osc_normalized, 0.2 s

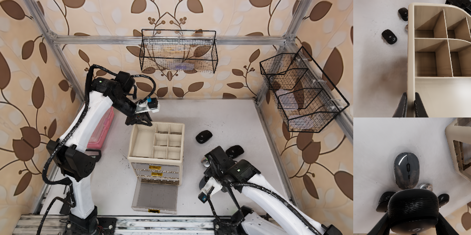R 168 -207 126, 35 9 -93, 61 74 30, 59. L 334 64 278, -5 -63 -77, -100 7 0, 9. Camera -129 -58 883, 63 1 -78, 1 -100 -1

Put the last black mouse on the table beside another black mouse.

[0.119, -0.079, -0.013, 0.002, 0.006, -0.154, -0.15, 0.000, 0.000, 0.000, 0.000, 0.000, 0.000, 0.94]
